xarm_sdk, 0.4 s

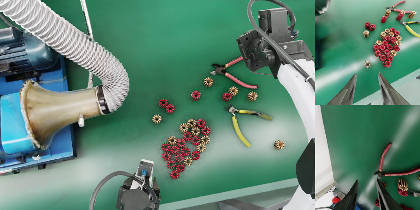R 493 -306 112, 46 1 -89, -88 -13 -46, 37. L 244 76 108, 56 -36 -75, -54 -84 0, 46. Camera 234 43 1012, 20 -7 -98, -34 -94 0
right.set_servo_cartesian([493.3, -306.2, 112.2, -152.5, -2.9, -82.8])
right.set_gripper_position(343)
left.set_servo_cartesian([244.1, 76.0, 108.4, -180.0, -41.6, -32.8])
left.set_gripper_position(422)

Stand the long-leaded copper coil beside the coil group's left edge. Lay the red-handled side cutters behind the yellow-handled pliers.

finish()
